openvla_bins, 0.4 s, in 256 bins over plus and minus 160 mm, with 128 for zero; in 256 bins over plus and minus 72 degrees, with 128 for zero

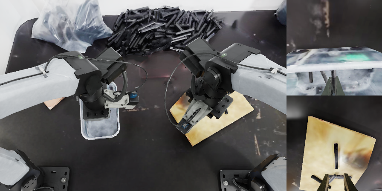R 168 35 674, 3 38 92, -75 -61 27, 26. L -126 47 707, 1 40 92, 11 91 -40, 6. Camera 706, -2 -38 -92

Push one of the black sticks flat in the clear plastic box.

128 128 128 128 128 128 72 128 128 129 128 128 128 0
